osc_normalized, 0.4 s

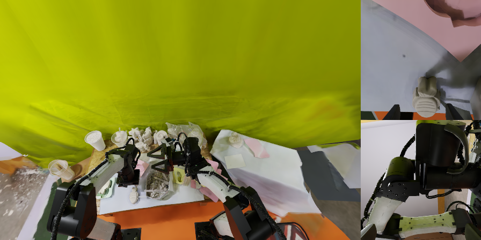R 245 46 259, -2 100 -4, -12 -4 -99, 91. L 221 179 55, -14 4 -99, 3 -100 -4, 48. Camera -55 -58 862, 65 -4 -76, -7 -100 -1

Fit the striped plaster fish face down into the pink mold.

[0.000, 0.001, 0.003, 0.000, 0.000, 0.000, -0.95, -0.002, -0.002, -0.002, -0.005, -0.005, 0.006, -0.04]
